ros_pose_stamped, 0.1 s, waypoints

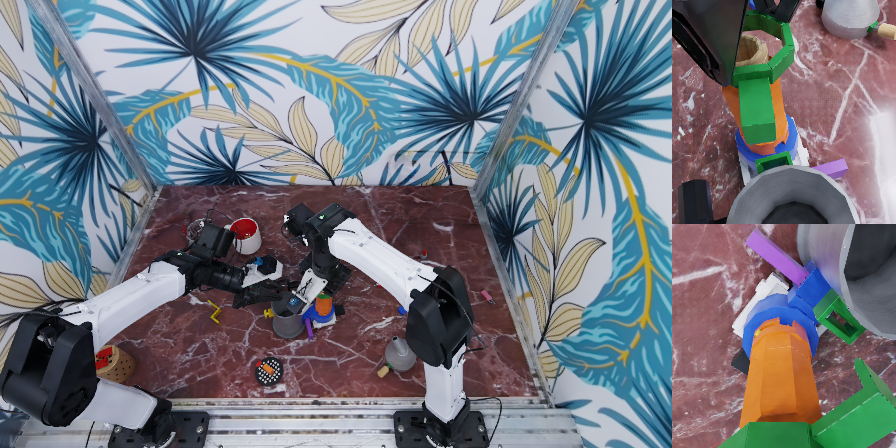R 273 -49 159, 2 4 -100, 60 80 4, 47. L 257 61 159, 0 -82 -57, -100 0 0, 24. Camera -109 -65 883, 62 -1 -78, 0 -100 1
right_pose: {position: {x: 0.2729, y: -0.0488, z: 0.1590}, orientation: {x: 0.317, y: 0.948, z: 0.021, w: 0.005}}
right_gripper: {position: 0.0471}
left_pose: {position: {x: 0.2575, y: 0.0605, z: 0.1593}, orientation: {x: 0.627, y: -0.626, z: 0.327, w: 0.329}}
left_gripper: {position: 0.0237}

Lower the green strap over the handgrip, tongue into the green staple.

right_pose: {position: {x: 0.2669, y: -0.0487, z: 0.1579}, orientation: {x: 0.315, y: 0.949, z: 0.009, w: -0.002}}
right_gripper: {position: 0.0335}
left_pose: {position: {x: 0.2573, y: 0.0603, z: 0.1593}, orientation: {x: 0.628, y: -0.626, z: 0.325, w: 0.328}}
left_gripper: {position: 0.0235}
